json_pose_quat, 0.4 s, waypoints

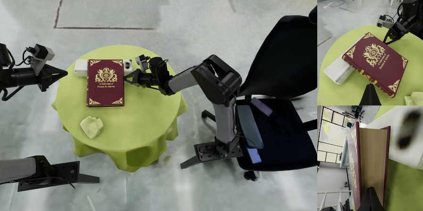R 380 30 66, 34 89 -31, 23 -40 -89, 0. L 336 252 189, 42 -77 -48, -87 -49 2, 0. Camera -87 1 719, 42 -15 -90, -15 -98 9
{"right": {"position": [0.380, 0.030, 0.066], "rotation": [0.550, -0.808, 0.003, -0.210], "gripper": 0.000}, "left": {"position": [0.336, 0.252, 0.189], "rotation": [0.265, 0.746, -0.428, 0.435], "gripper": 0.000}}

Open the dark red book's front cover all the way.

{"right": {"position": [0.375, 0.034, 0.067], "rotation": [0.546, -0.813, 0.005, -0.203]}, "left": {"rotation": [0.265, 0.746, -0.428, 0.436]}}
